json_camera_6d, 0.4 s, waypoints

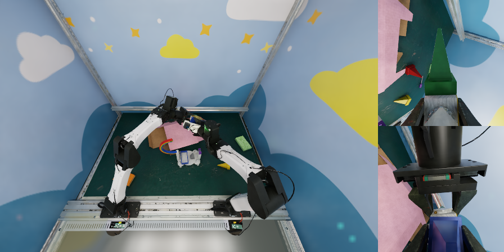R 29 -29 727, -47 -54 69, 43 -83 -36, 37. L 15 -58 784, 78 8 62, 36 -86 -35, 38. Camera 800, 2 -63 -78
{"right": {"position": [0.029, -0.029, 0.727], "rotation": [-0.771, -0.129, -0.623, 0.429, -0.829, -0.359], "gripper": 0.037}, "left": {"position": [0.015, -0.058, 0.784], "rotation": [-0.504, -0.496, 0.707, 0.362, -0.864, -0.348], "gripper": 0.038}}

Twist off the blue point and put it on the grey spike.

{"right": {"position": [0.029, -0.028, 0.727], "rotation": [-0.657, -0.269, -0.705, 0.678, -0.620, -0.395], "gripper": 0.031}, "left": {"position": [0.016, -0.058, 0.782], "rotation": [-0.497, -0.503, 0.707, 0.367, -0.860, -0.353], "gripper": 0.000}}
